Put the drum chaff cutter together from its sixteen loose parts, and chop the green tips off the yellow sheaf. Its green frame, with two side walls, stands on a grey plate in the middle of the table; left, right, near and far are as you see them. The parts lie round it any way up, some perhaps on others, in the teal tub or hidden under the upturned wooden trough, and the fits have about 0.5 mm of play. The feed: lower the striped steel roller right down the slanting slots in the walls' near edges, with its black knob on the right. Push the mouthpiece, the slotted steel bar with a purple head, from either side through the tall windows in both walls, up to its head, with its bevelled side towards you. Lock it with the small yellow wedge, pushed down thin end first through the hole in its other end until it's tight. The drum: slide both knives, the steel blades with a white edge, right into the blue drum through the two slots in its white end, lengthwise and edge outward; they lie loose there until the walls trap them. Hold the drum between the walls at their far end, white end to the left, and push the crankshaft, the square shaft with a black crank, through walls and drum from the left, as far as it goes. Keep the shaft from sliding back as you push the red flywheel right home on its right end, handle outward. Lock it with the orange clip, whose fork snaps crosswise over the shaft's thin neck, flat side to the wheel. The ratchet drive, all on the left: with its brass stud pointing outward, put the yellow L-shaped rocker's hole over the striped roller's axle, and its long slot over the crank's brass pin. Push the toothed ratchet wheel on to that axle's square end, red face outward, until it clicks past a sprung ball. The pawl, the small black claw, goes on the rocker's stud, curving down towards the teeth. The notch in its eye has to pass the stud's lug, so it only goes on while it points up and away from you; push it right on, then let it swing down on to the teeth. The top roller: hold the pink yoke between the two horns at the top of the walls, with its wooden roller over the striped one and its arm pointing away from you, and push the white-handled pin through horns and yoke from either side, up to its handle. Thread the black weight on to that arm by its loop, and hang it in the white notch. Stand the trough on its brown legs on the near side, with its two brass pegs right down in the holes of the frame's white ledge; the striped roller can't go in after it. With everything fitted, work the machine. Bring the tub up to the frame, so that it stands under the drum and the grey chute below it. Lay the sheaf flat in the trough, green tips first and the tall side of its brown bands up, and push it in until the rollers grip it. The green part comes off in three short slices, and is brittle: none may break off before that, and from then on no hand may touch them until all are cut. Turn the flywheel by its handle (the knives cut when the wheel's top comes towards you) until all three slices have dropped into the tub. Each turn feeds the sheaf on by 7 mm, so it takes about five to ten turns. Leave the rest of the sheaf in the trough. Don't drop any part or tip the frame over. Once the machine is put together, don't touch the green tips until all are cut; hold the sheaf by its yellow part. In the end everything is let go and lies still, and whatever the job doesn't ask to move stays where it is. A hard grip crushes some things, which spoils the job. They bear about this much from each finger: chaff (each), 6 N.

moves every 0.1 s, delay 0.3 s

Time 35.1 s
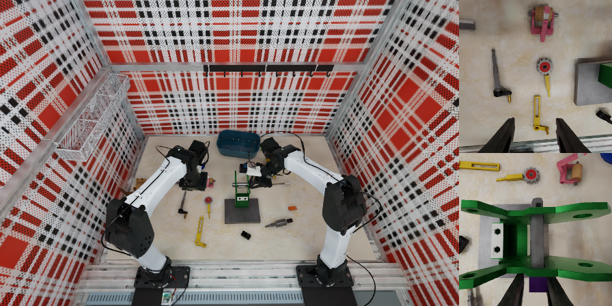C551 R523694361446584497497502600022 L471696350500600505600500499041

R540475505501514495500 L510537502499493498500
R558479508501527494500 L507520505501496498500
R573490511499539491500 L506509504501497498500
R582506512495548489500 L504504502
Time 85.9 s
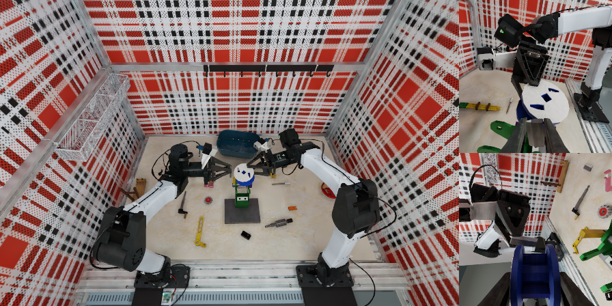C551 R518659359403519483517597516047 L504654356599500510510481402018

R496500497 L505459498514496487490
R495501497 L505461499514497489490
R495503497 L504464498514496491490
R495503497 L504466499514496491490
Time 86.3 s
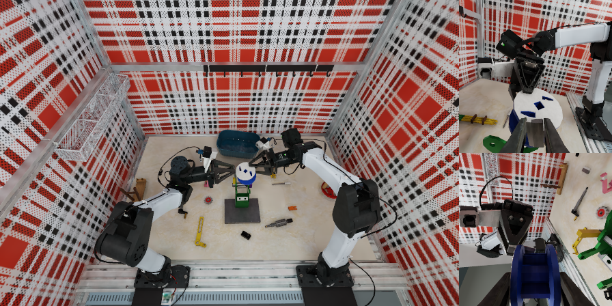C551 R519658360403518484516598515047 L505652355599491513511480403018

R495504497 L504467499514496492490
R495504497 L505467499514496492490
R495505497 L505460498517495490490
R494505497 L505453497519494488490
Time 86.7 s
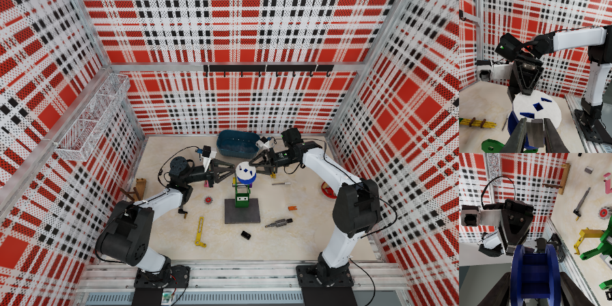C551 R519658360403517483515598515047 L505651355599490513511480403018

R494506496 L505446496522494487490
R493507496501499497490 L505441495524493485490
R492509496501499496490 L504443495523494486490
R491511496501499495490 L503446496522495487490
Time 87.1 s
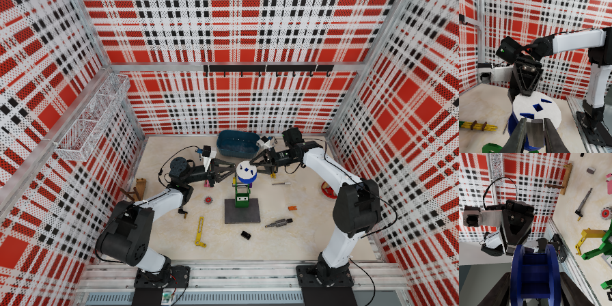C551 R520656361403515483513598515047 L506650355598488514512483402018

R490513496501499494490 L502449496520495488490
R490515495501500494490 L502451496519495489490
R490516495500500494490 L502453496518496489490
R490516495500500493490 L503453496518496489490
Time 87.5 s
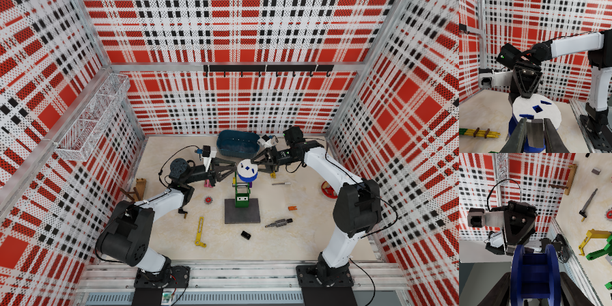C551 R521654361402513483510598515047 L506648355598484515513487402018

R491517494500500493490 L503453495518496490490
R491517494500499493490 L503454495518497490490
R491517494500500493490 L503454495518497490490
R491517494500500493490 L503451494518497490490
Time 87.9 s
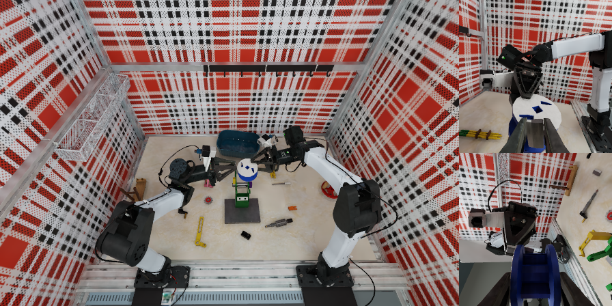C551 R520654361402512483510598516047 L506647355597484516514487402018

R490517494500500493490 L503448494519497489490
R490517494500499493490 L503445494520497489490
R491517494500500493490 L504443494521497489490
R491518494500500493490 L504440493521497489490
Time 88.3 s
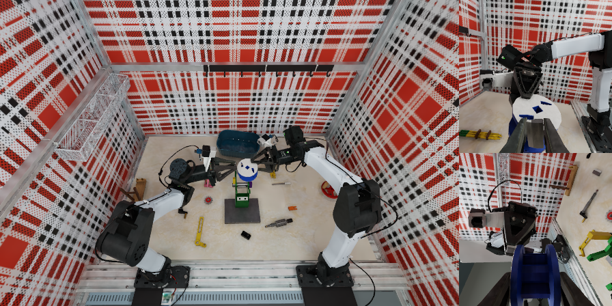C551 R521654361402512483510598515047 L506647355597484516514487402018

R490519493500499493490 L504442493521497489490
R490519493500499493490 L504443494520496490490
R489519492500499492490 L506443494520496490490
R489519492500499492490 L506443494520496490490
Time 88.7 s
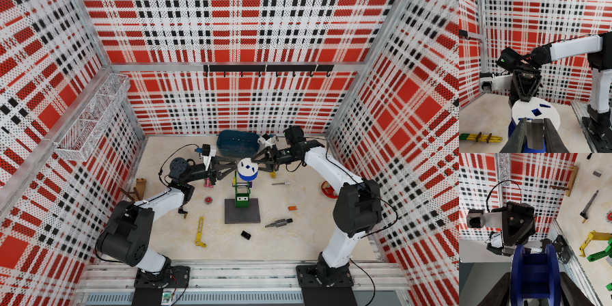C551 R521654361402512483509598516047 L506645355597483515513489401017

R488520492500499492490 L507441494521496491490
R487520491500499492490 L507439493521496491490
R487521491500499492490 L507439493522495490490
R486521491500499491490 L508438493522495490490
